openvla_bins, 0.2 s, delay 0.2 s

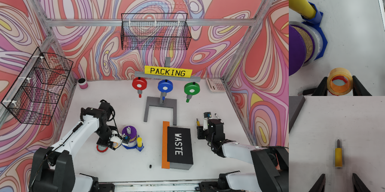R 332 184 919, -2 -17 99, 100 -2 1, 41. L -152 239 789, 24 67 70, -28 74 -62, 37. Camera 872, 0 -63 -78

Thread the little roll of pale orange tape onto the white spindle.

128 128 128 128 128 128 111 138 107 120 133 133 131 0
